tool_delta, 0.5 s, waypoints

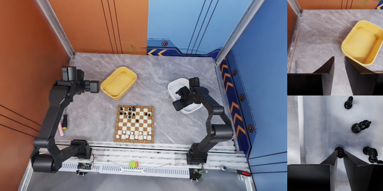R 274 904 430, -12 97 23, 88 0 47, 8. L -303 705 447, 3 75 67, 100 0 -5, 17. Camera 940, 1 88 47, 100 -1 0

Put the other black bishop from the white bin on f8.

R541455397505499484495 L500500500500500500501
